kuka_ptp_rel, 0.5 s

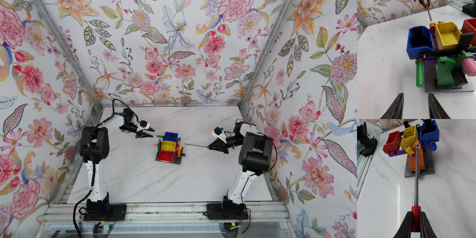R joints -18 113 75 -80 -57 -104, 308 -253 124, 1 88 -48, 95 -16 -26, 13. L joints -7 128 96 -54 65 96, 411 103 115, -8 -90 -43, -97 17 -17, 35. Camera -120 -61 901, 64 0 -77, -1 -100 0

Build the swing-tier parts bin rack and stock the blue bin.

R: GRIP(0.0)
L: PTP_REL {A1 0.00, A2 -0.47, A3 -0.64, A4 1.02, A5 -0.17, A6 -0.77}
L: GRIP(35.5)
